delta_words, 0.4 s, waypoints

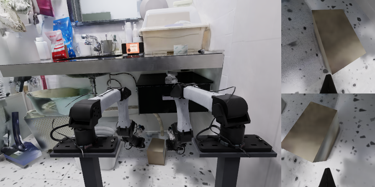R 156 616 819, -25 74 62, 97 18 18, 0. L -13 619 855, 55 74 40, 76 -24 -60, 0. Camera 760, -2 27 96, 100 6 0

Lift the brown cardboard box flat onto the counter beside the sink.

R right 4 down 8 near 5 tipnear 1 ccw 1 L left 1 down 7 near 7 tipnear 1 cw 1 tipright 1
